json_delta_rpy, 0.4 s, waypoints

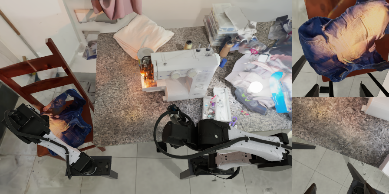R 103 -93 269, 44 20 -88, 43 -90 1, 60. L 236 623 -69, 13 18 -98, 97 18 16, 50. Camera -106 20 966, 46 0 -89, -1 -100 -1

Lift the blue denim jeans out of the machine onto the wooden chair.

{"right": {"position": {"x": -0.1, "y": 0.2, "z": 0.3}, "rotation": {"roll": 0.0, "pitch": -0.2, "yaw": -0.1}, "grip": 0.66}, "left": {"position": {"x": -7.4, "y": -1.4, "z": 26.9}, "rotation": {"roll": 1.2, "pitch": -1.2, "yaw": 0.0}}}
